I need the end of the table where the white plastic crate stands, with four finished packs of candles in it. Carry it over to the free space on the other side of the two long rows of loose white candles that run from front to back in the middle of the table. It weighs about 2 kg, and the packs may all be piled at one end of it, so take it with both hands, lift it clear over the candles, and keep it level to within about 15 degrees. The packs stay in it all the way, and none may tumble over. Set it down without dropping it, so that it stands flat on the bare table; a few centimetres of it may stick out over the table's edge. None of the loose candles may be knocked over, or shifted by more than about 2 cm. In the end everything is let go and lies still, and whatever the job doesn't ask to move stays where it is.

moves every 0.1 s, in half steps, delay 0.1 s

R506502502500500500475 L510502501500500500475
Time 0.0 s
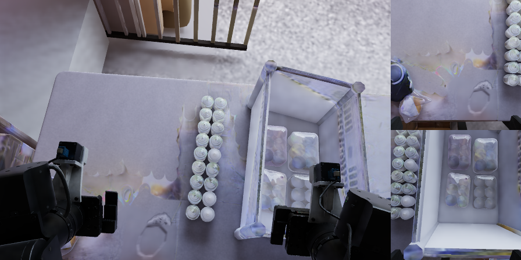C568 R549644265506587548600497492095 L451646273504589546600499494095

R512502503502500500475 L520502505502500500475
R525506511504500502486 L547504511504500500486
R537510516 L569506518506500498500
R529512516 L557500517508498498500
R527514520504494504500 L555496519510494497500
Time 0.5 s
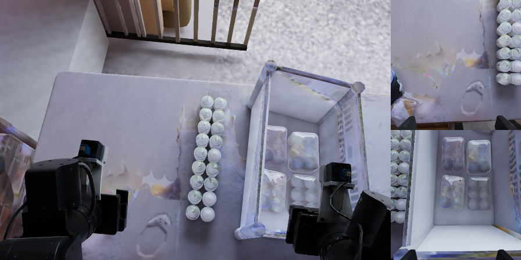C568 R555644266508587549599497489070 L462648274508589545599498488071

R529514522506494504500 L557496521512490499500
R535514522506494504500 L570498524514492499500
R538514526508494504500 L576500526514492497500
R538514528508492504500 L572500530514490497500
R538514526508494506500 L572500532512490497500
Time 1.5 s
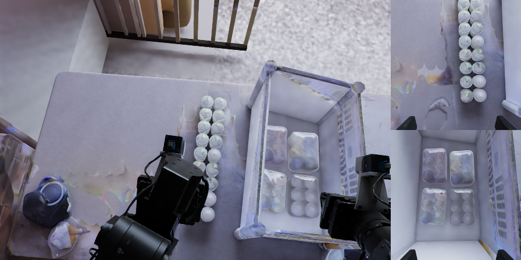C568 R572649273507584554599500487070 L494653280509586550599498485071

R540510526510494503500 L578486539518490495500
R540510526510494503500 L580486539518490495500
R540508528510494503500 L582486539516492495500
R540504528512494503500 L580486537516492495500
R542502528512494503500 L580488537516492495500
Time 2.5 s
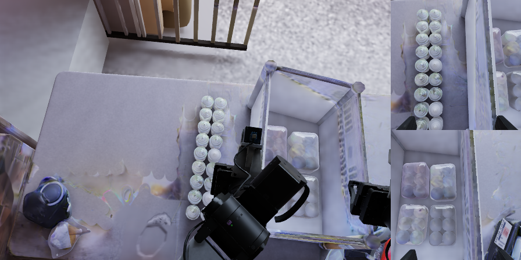C568 R589655280505580559599504486070 L527657288511581558599498484071

R521492519510494501500 L541486524512494495500
R517492517510494501500 L533488520510494497500
R513490515508494502500 L529488516510496497500
R511492513508494502500 L525488517508496498500
R509492514508494502500 L521490515508496498500
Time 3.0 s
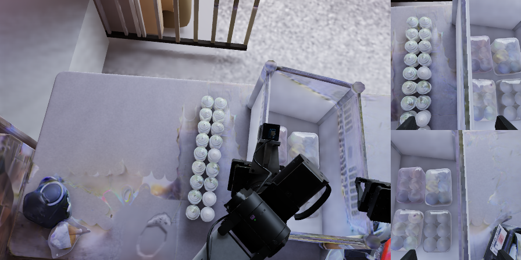C568 R593656281505579561599504487070 L534657290512579560599497484071

R509492512508494502500 L521490515508496498500
R509492512508496502500 L521492513508496500500
R511492511506496502500 L523492515508496500500
R507492510506496502500 L517492513508496500500
R505492510506496502500 L511492511506496500500
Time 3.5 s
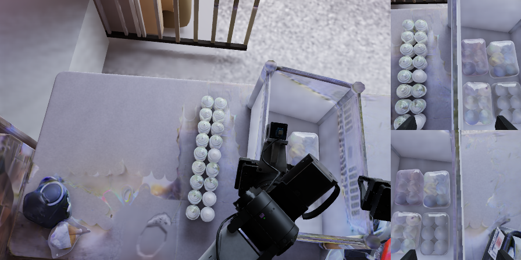C568 R595656282505578562599504487070 L537657291512578561599497484070

R500492506506496502500 L505490510506496500500
R500492506506496502500 L505490510506496500500
R500492506506496502500 L503492510506496500500
R500494506504496502500 L502492508506496500500
R500494504 L504494508
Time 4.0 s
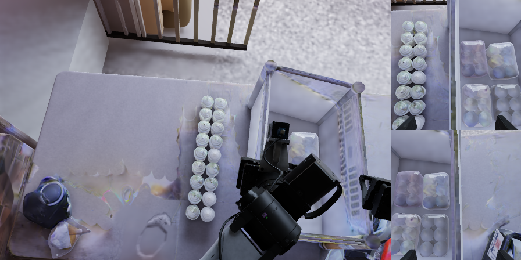C568 R595656282504577563599505487070 L537656292512578562599497485070

R500496504 L504494506
L504496504
hold
hold
hold
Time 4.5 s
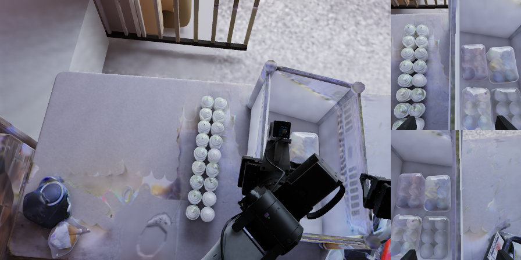C568 R595655283503577564599505489070 L538656293511576564599497486071

hold
R500520506 L500518506
R501540512 L503536512
R501564522 L501560520
R502582528 L499576524
R504572530 L502566526
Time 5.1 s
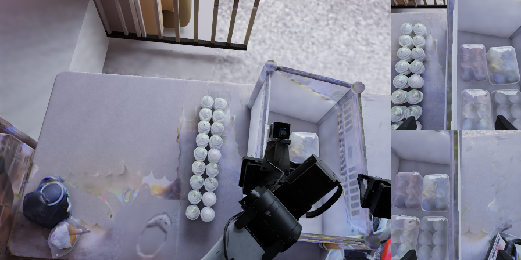C568 R596662284502577564599506489070 L539663294511577563599497487070

R504560534 L502554528
R504542528502502498495 L503538524500504498495
R503530520502502498495 L503532516498504498495
R501520512500502498483 L500526508496504500483
R496518508498502500486 L498524502494504502486
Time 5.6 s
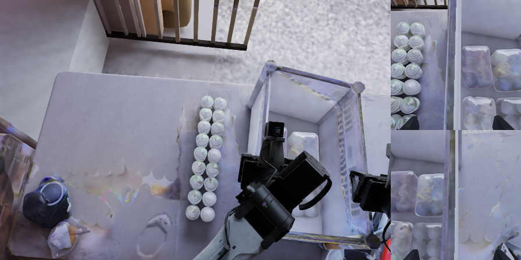C568 R597669288503576565599505490060 L540668298511575565599496488060

R494518504498502502492 L498524498494504502492
R494518504 L496522498494504502500
R492518502 L496522498494504502500
R492518502 L496522496494504504500
R492516502496502502485 L494520496494504504486
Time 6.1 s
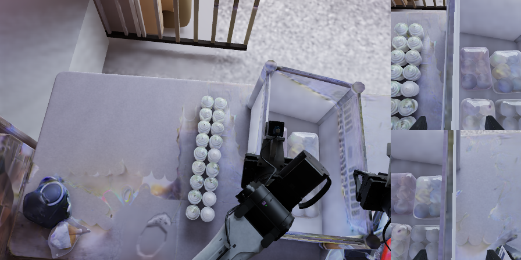C568 R597669289503576565599505490053 L540669298512575565599496487053

R496510500496502500485 L496512498496504502486
R500504500498502498492 L498508498496502502492
R502502498
hold
hold
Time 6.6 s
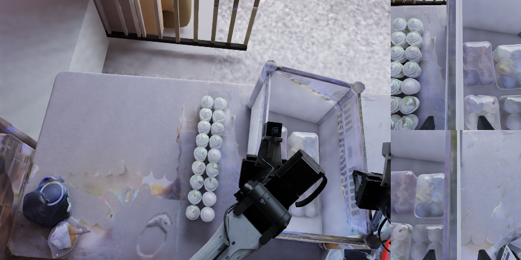C568 R596671289503577564599506489038 L539671298512577563599497486039

R500498500500500500462 L500496500500500500461
R500496500500500500462 L500494500500500500461
R502496500500500500482 L500494500502500500482
R508498498500502498487 L502494498502500500487
R506496498500502498487 L502494498502500500487
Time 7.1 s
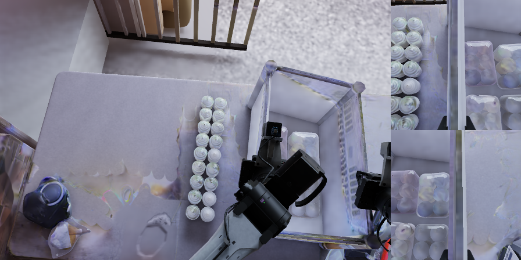C568 R595671289501577564599507490014 L539671298511577563599497486014

R506496498500502498487 L500494500502500498487
R506490498 L498488500
R506482500502502498490 L500480500
R504460500506502498490 L500458500508500498490
R504438500510502497490 L500436500512500497490
R502404502512502497490 L500402502514498497490
R504372504516500495490 L498368506518498495490
R505340510522500493490 L501338510522498493490
R503352514525498490490 L499352512525496489490
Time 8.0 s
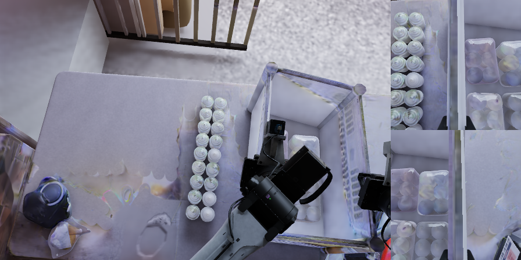C568 R595668286500582557599509487014 L539667296508582557599501484014

R503334522533496488490 L497336516529494486490
R504352530537496486490 L499356522533494482490
R506354534539494486490 L499360524533492482490
R504362534541494486490 L499368524535492480490
R504374532539494486490 L499378522533492482490
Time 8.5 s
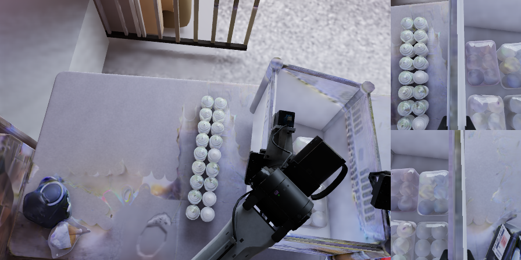C568 R595658285500584554599509486014 L539657296508583556599502483014

R504386532539494486490 L497390522533492482490
R502394532539494486490 L497398522533492482490
R504396532541494486490 L497400522533492482490
R504394534543494483490 L500400526535492480490
R506390536543494483490 L502398526535492480490
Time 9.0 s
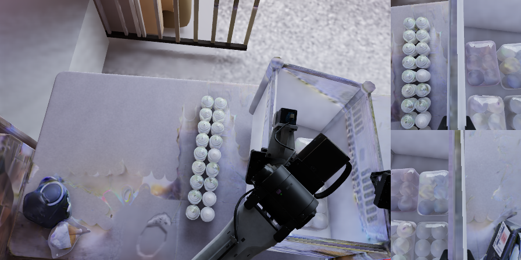C568 R595657285499585553598510486014 L539656295506584555599503483014

R506392536543494483490 L502400528535492480490
R506400536541494484490 L502406526535492480490
R504422532535494488490 L499424524529494484490
R502444526527494490490 L497444518521494487490
R501462520520496493490 L497460514515494489490
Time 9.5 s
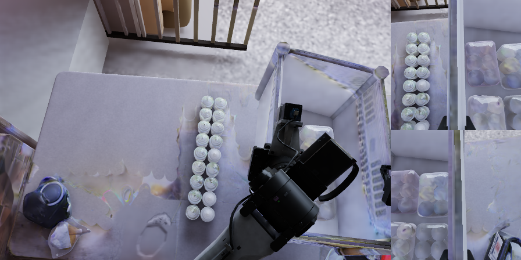C568 R595647287502577563599508487014 L539647297510577563599500484014

R503476518514496493490 L503474510512496491490
R505488514508498496490 L507484510508498492490
R507496510504498496490 L506492508504500494490
R506502506 L506496506
R504504504 L506498502
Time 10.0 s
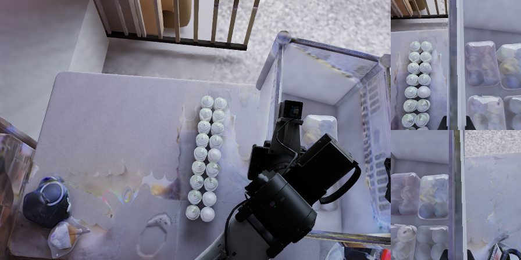C568 R595643289503573568599507489014 L539644298510574567599499486014

R504506502 L506498502
R504506502 L504498502
R504506500 L504498502
R504508500 L504498500
R502506500
R502506500
R502506500
R496506502 L498500502
R492506502 L492498502
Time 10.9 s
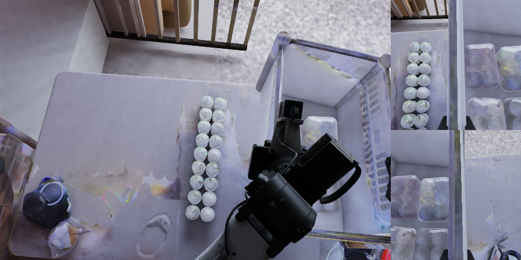C568 R595643289503573569599506489014 L539644298511574567599498486014

R474506506498502498490 L474498506500502496490
R460506508 L457498511
R435506512500506496490 L431494514502502496490
R419502513500508494490 L415486517502504496490
R415496513502512492490 L409482519504506494490
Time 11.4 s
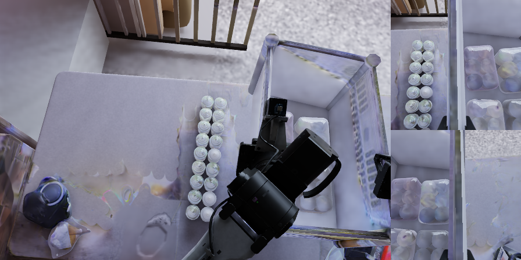C568 R586644292502573568599506491014 L530646300512575565599496487014

R421490515501514490490 L415478523504510492490
R443492513501516488490 L435482524505512490490
R451498513501520486490 L445486525505514490490
R453504513499522486490 L451492527503518490490
R457506511499524484490 L455494525503520488490
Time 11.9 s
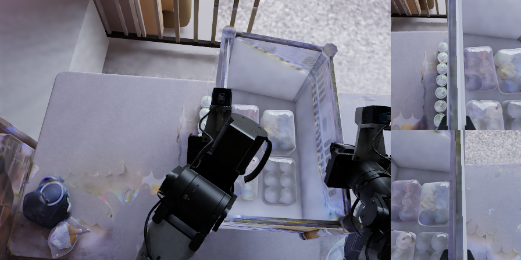C568 R565641297502572570600505493014 L509644304512574566599495488014

R459504512499526484490 L449492525503520488490
R457502513501528484490 L447488525505520488490
R461500514503528482490 L453482525507522486490
R463498514505530482490 L455480525507524486490
R465496514505532482490 L457480527507524484490
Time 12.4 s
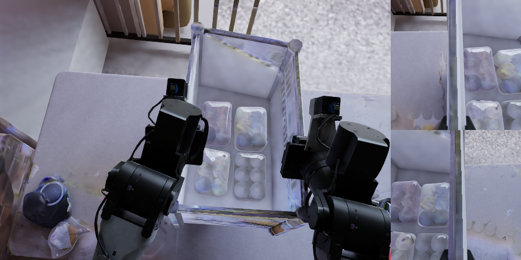C568 R547642301503572569600504492014 L490644308513575565599494488014

R471496514505534480490 L463482526509526483490
R471496514505534478490 L463482526509528481490
R473496516505534478490 L463482526509528481490
R475496519505536478490 L468482528509528479490
R475496525505534476490 L466480528509528479490
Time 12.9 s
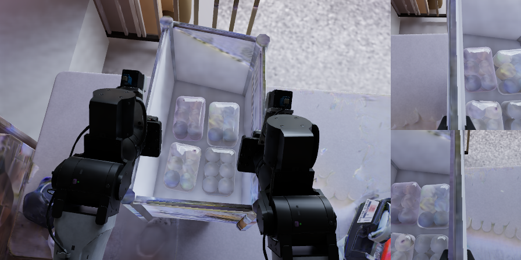C568 R528641303505571570600503490014 L472644311515575565599493486014

R474498528505536476490 L464480532509530479490
R479500525505538476490 L472480534509532479490
R485502525505542476490 L476482535509534477490
R489504525504542472490 L482490537507538476490
R507508518502542470490 L502498532504538474490
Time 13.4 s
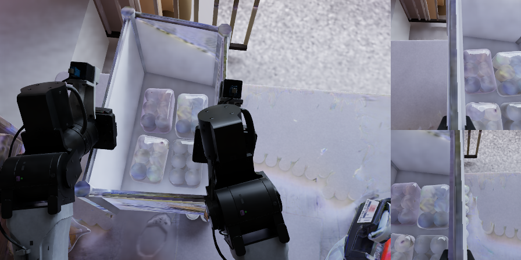C568 R509639307503570572600504492014 L452640314513572569599493488014

R509510518504544470490 L504500528502540472490
R507508518504542468490 L502502526502538472490
R507504518504542466490 L502498526502540470490
R511504521506542466490 L503498524504538470490
R523506517508542465490 L513498519504538470490
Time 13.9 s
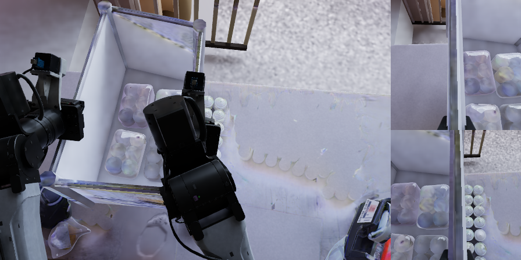C568 R494639310504570571599504490014 L438640319515571569599493486014

R533506514508540465490 L527500516502538470490
R549514509506540464490 L543510514502538468490
R559520509506538464490 L555520511500536466490
R564542506504536464490 L561544508500534468490
R564564506502534466490 L561566508498532470490
